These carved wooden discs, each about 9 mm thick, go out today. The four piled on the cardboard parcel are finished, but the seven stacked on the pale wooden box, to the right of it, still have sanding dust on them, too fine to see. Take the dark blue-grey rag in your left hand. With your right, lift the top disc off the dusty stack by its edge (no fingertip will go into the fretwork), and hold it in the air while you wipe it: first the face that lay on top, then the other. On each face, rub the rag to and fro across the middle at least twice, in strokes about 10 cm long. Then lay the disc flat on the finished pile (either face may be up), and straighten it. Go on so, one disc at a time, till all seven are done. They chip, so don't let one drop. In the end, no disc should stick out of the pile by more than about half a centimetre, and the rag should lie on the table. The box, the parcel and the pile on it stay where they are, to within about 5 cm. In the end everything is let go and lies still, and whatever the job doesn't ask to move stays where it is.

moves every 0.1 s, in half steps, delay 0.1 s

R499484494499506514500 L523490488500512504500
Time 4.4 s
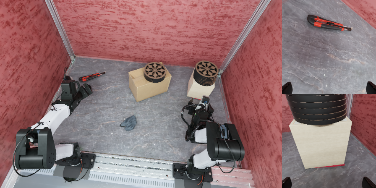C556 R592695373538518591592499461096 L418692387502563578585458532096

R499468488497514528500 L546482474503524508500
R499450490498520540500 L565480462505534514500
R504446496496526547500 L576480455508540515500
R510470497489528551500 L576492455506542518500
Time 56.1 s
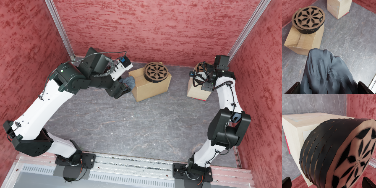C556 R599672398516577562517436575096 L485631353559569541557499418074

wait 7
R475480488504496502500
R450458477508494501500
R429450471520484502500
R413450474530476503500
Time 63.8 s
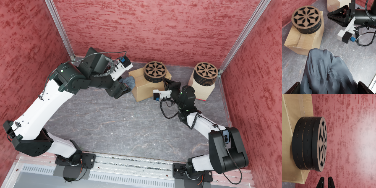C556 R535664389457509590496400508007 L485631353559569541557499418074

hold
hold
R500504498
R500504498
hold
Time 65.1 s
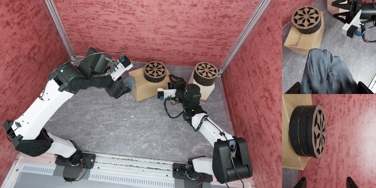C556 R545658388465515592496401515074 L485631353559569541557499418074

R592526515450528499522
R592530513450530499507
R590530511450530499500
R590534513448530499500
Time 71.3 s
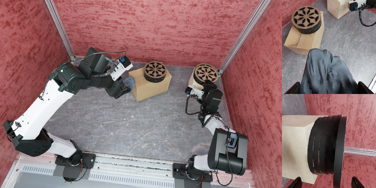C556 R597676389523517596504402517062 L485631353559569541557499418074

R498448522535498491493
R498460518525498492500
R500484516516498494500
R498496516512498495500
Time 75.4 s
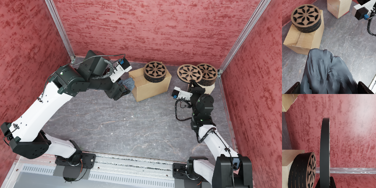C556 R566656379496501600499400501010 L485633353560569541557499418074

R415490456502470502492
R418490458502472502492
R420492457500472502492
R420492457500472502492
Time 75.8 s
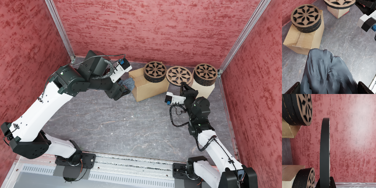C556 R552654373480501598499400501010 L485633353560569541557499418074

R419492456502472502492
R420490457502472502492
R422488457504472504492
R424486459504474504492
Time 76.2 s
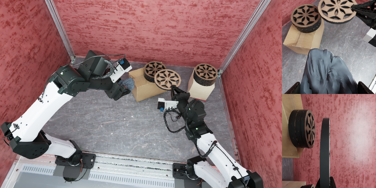C556 R538653366464502593498400502010 L485633353560569541557499418074

R428482461504476504492
R438480466504480504492
R451476471507484505492
R474470482509492505492
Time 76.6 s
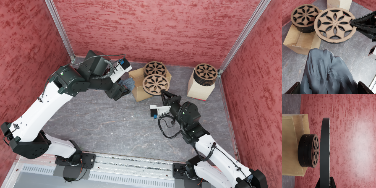C556 R526655360451505587497400504010 L485633353560569541557499418074

R481466488511494507492
R483464490511496507492
R479462488511494507492
R481462490511496507492
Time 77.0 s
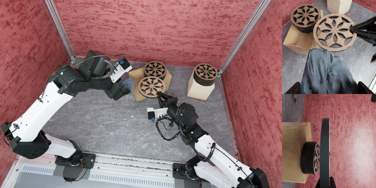C556 R522655358446505584497400504010 L485633353560569541557499418074

R485462493511496509492
R485464493509498507492
R485464493509498507492
R483464494509496507492
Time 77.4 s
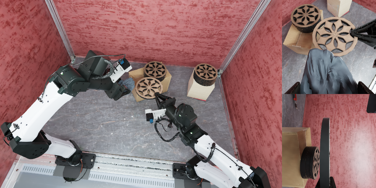C556 R520654356444505582497400504010 L485633353560569541557499418074

R492468499509500507492
R498470502509502507492
R500470502509502507492
R500470502509502507492
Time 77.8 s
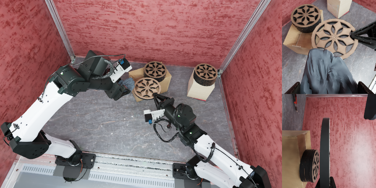C556 R519654356443505582497400504010 L485633353560569541557499418074

R500470502509502507492
R500468502509502507492
R500470502509502507492
R500472502509502507492
R500480500507500505492
R500486500505500506492
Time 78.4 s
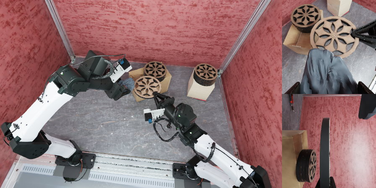C556 R518651356443501582499400501010 L485633353560569541557499418074

R500492500
hold
hold
R500504500
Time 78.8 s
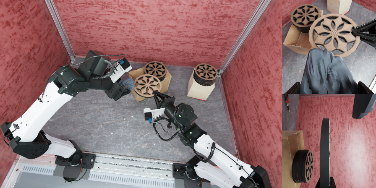C556 R518649356443499582500400499010 L485633353560569541557499418074

R500506500
R500506500
R500506500
R500506500
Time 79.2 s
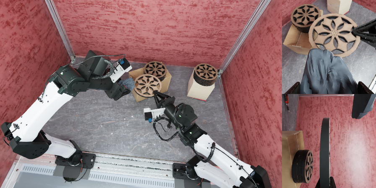C556 R518649356443499582501400499010 L485633353560569541557499418074

R500506500
R500504500
R500504500
R500504500
R500504498
R500504498
R500504498
R500504500 L519518512
R500504500 L539536526
R500504500 L545540532
R500504498 L560544542
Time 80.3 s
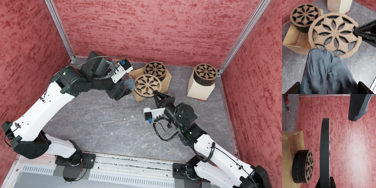C556 R518649356443499582501400499010 L487637355559570540557499418074

R500504500 L569542548
R500504500 L573542551
R500504500 L575546551
R500504498 L575546551
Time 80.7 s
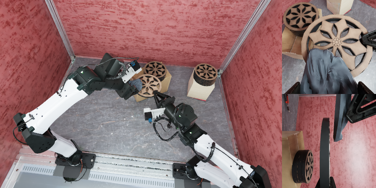C556 R518649356443499582501400499010 L496644361558571540556500417074

L562538542
L517536512
R502494500 L472534481
R500488500 L442530459
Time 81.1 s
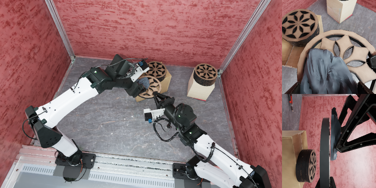C556 R518653356443504582498400503010 L502649365561568542556500417073

R502476500508500503492 L472516479494498503490
R502472502509502505492 L517510508494500503490
R502478502506502503492 L556514539494498505490
R500482500 L573518551492498505490
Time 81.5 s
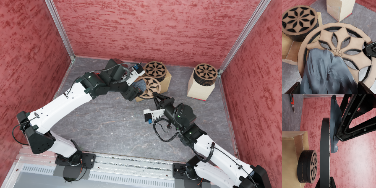C556 R518652356443502582499400502010 L501648364561567542556500417074

R500482500 L575518553494498505490
R500482500 L575518549494498505490
R500484500 L575520547494498505490
R498486498 L573522547493496507490
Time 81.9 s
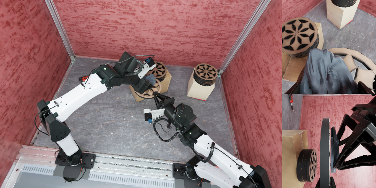C556 R519652356444502583499400501010 L513647373562566542556500417074

R498486498 L571524545493496507490
R498488498 L519528510491496507490
R500492500 L467534475491496509490
R500494500 L431536450491496509490
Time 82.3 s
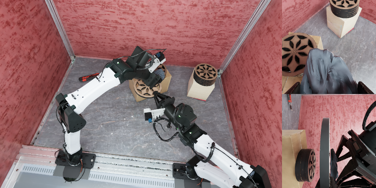C556 R518652356443503582499400502010 L521648379563565543556500417074

R502486500 L414530440491498509490
R502482502506502503492 L412528438491498509490
R504484502506502503492 L418530442491500509490
R504488502 L416534444491500511490
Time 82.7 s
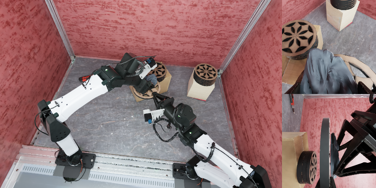C556 R518652356442502581498400502010 L509647369563565543557500418074

R504490502 L414536446491500511490
R502492502 L414538444489500511490
R502492502 L463534475489500513490
R502494502 L513532507489502513490
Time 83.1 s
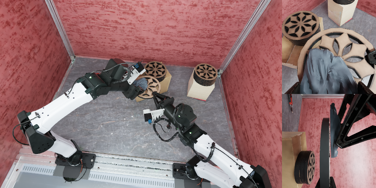C556 R518650356442500582499400499010 L498646362563563545558500418074

L551536531487502515490
R498506498 L566540544487502515490
R493506495496494500492 L570542543487502513490
R491506495496494500492 L570542539489502513490
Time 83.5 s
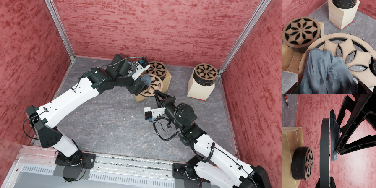C556 R520650357446499584499400498009 L508645370563564544557500418074

R491506495496494500492 L570542539489500513490
R491504493496494500492 L570542541489500513490
R493504495 L570544541489498513490
R496504496 L517546508487498511490
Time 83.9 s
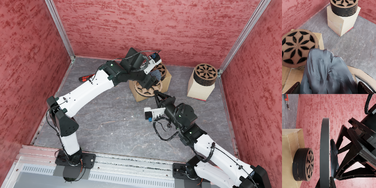C556 R519650357445499583501400500009 L520645378563564544556501417074

R498504498 L467546475487498511490
L431544448487498511490
R502492502 L416534438489498511490
R511488507506508499492 L413532436489498509490
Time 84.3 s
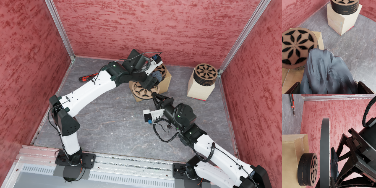C556 R516652355440502580500400503009 L515647374562565543557501418074

R513490509506508499492 L416534440491498509490
R513492509504508500492 L414534442489500511490
R513492509504508500492 L414534444489500511490
R511496507502506502492 L414534442487500511490
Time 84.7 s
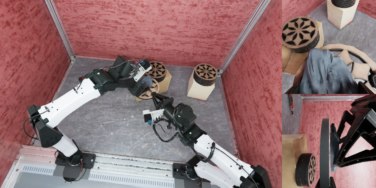C556 R517650355441501581499400500009 L503646366563564545557501418074

R509498505 L418500442487502513490
R504502504 L422462443487502513490
R500508500 L420438441487502513490
R496520498492498499492 L411424434489502511490
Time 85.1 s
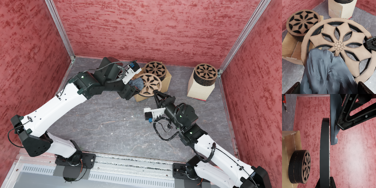C556 R519645356444493582503400494009 L493639359562565544558501418074

R492540499487498493492 L428452445491502509490
R490554501483496490492 L452478458491502507490
R490556501483496488492 L477504474491504507490
R490556501483496488492 L491510487492504505490
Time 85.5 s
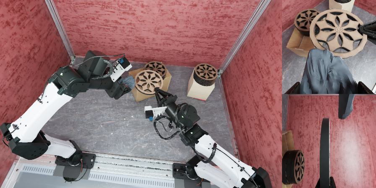C556 R519643356444491583505400493009 L484632353560568543558501418074

R490552499485496489492 L495504492
R492542499489496491492 L500498496
R496530498493498495492 L500498496
R498520498496498496492 L502496498
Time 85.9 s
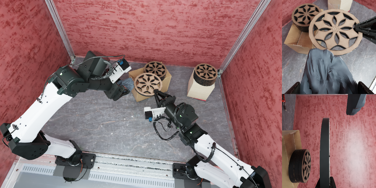C556 R519649357444498583501400499009 L484633352559569541557500418074

R498510498
hold
hold
hold
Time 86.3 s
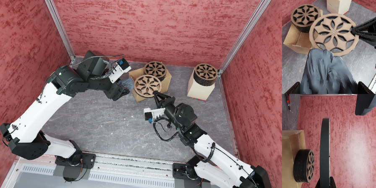C556 R519650356444500583500400500009 L484633352560569540557499418074

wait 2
R500496500475500537492
R500496500451500575492
R500496500430500605492
R500496500417498622492
R500496500412498631492
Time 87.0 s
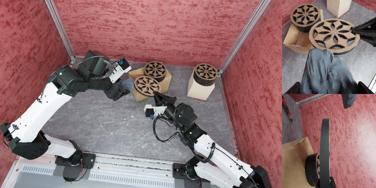C556 R519650356444500583537411526009 L484633352560569540557499418074

R500496500411498635492
R500496500409498635492
R500496500409498637492
R502496500407498638492
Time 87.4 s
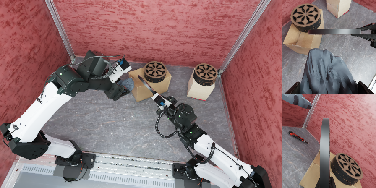C556 R518651356444500583578467553009 L484633352560569540557499418074

R502496500407498638492
R500496500407498638492
R500496500409498637492
R500496500409500637492
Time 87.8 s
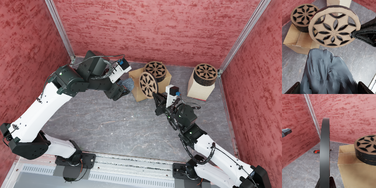C556 R518651356443500582574544551009 L484633352560569540557499418074

R502496502409500637492
R502494502409500637492
R500494500409498637492
R500494500435498599492 L521514514
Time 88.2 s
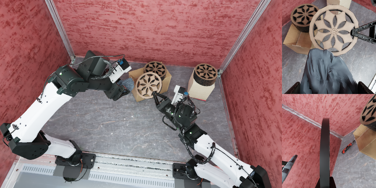C556 R518651356443501582526595517009 L484633352560569540557499418074

R500494500460500560492 L543530530
R502494502481500530492 L558542543
R502494502491502515492 L567554548
R502494502497502506492 L573558545
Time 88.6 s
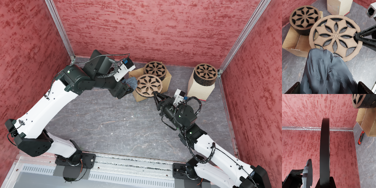C556 R518650356443501582501600500009 L490637358559570540556499417074

R502494500 L570550543
R502494500 L570550543
R500494500 L569552546
R500494500 L558546537
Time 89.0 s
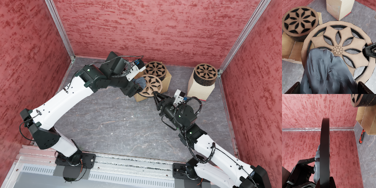C556 R518650356443501582499600499010 L500645364560570540556500417074

R500494500 L513536505
R500490500 L467530473
R500484500506500501492 L437528450
R502474502510500503492 L467514471
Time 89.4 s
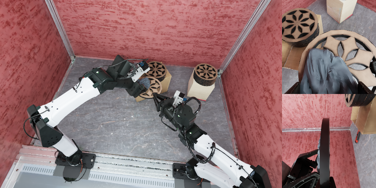C556 R518653355443505582502600495010 L501649364561568541556500417074

R502472502511500505492 L514510503494498505490
R502478502508500503492 L554514535494498505490
R500484500506500503492 L571520545495498507490
R500488500 L568524544495496507490
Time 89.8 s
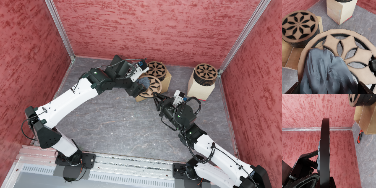C556 R518652356443502582501600498010 L506647369562567542556500417074

R500488498 L568524540495496507490
R500488498 L568526540493496507490
R498490498 L566530540493496509490
R500494498 L566532538491496509490
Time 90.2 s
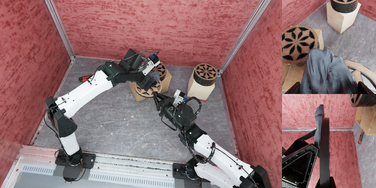C556 R518651356443501582500600499010 L519646377563565543556500417074

R500496500 L514536503491496511490
L465540469489498511490
L426542443489498513490
R502492500 L409536430489498511490
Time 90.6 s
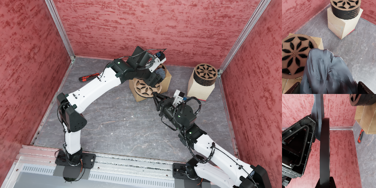C556 R517652355442502581501600498010 L520647378563565543557500418074

R504488502 L409534428489498511490
R504490502 L411538432491500511490
R504492502 L411540436491498511490
R504492502 L410542436489500513490
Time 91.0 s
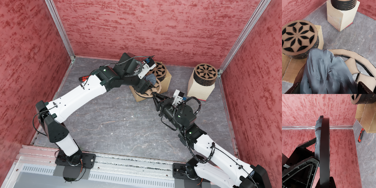C556 R517651355442502581501600499010 L508647369563564544557500418074

R504492502 L410540436489500513490
R504494502 L459538468489502513490
R504498502 L506538497487502515490
L546540524487502515490
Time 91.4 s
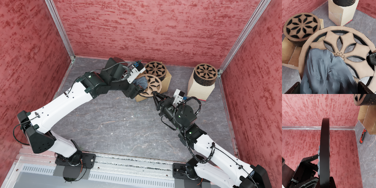C556 R518649356443499582500600501010 L501645365563563545558500418074

R498506498 L564542536487502515490
R493506495496494500492 L564544538489500513490
R491506493496492500492 L563544532489500513490
R491506493496492498492 L565546532487500513490
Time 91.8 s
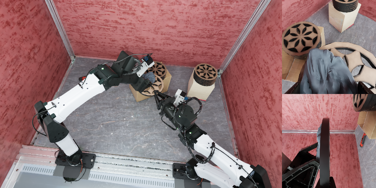C556 R519650357446499584500600501009 L512645374563564544557500418074

R491504493498492498492 L565544532487500513490
R493504495 L566546534487500513490
R496504498 L514548499487500513490
R498504500 L464548463487498513490
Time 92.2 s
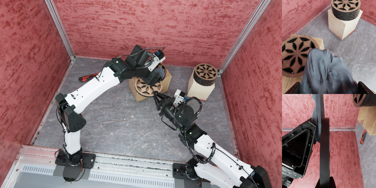C556 R518650355443500582499600499009 L523645382563564544557501418074

L428546439487498513490
R504492504504504500492 L413534428489498511490
R509488507506508499492 L409532428489500511490
R509490507506508499492 L413534430491500509490
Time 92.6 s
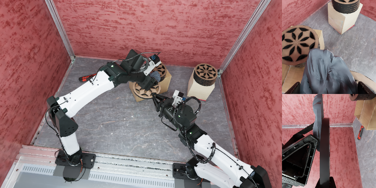C556 R516651354440502580500600497009 L513647373562565544557500418074

R509490507504508500492 L413534432491500511490
R509492507504506502492 L411534434491500511490
R507494505 L410532436489500511490
R502496504 L420510443489502513490
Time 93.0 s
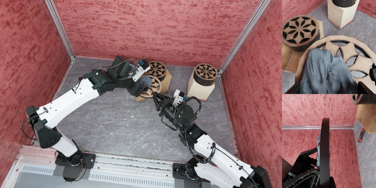C556 R517650355442500581501600500009 L502646365563564545558500418074

L431488448489502513490
R500508502 L441472451487502513490
R504516524492504499492 L437460448489502511490
R511528547490508497492 L430452444491502509490
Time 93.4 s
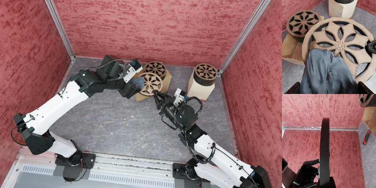C556 R518646356444494582497600505009 L494640360561566543558500419074

R514540567487512493492 L428446441493502507490
R507552550485506491492 L443462451495504507490
R507556552485506491492 L462482461494504505490
R508552562487506493492 L477506472495504507490
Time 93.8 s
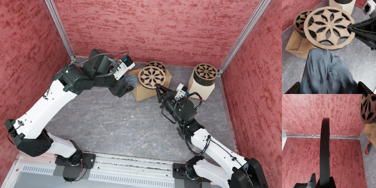C556 R521646365451494587497600505009 L487631356560567543558500419074

R508552566487506493492 L486512481494502505490
R509560569485508493492 L491508485
R508560567487508495492 L493506487
R508556562487506495492 L493504487
